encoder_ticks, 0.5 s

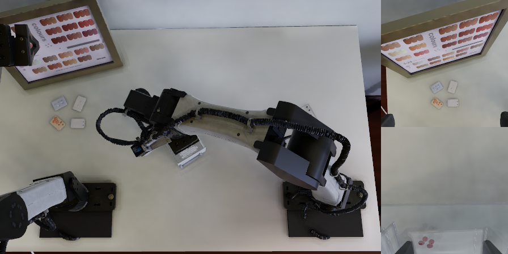R joints 67 121 88 -56 1 -54, 159 53 17, 2 0 -100, 86 51 2, 61. L joints 12 78 97 -84 7 12, 278 350 296, 44 -3 -90, -3 -100 1, 93. Camera 2 0 851, 20 2 -98, -1 -100 -3
2805,3428,3050,1407,2056,1437,61,2187,2934,3154,1092,2125,2188,93

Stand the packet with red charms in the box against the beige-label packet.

2803,3408,3122,1275,2052,1435,53,2187,2934,3154,1092,2125,2188,94
